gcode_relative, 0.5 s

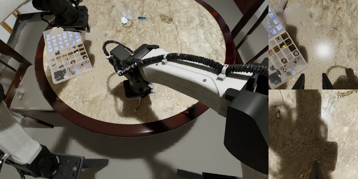R 286 29 38, 12 3 -99, 31 -95 1, 1. L 463 250 191, 40 -5 -91, -1 -100 5, 28. Camera 53 -7 549, 44 10 -89, 11 -99 -6

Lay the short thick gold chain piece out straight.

T1 G91 G1 X18.5 Y-31.5 Z7.6 A2.7 B1.2 C-16.1 S0.0
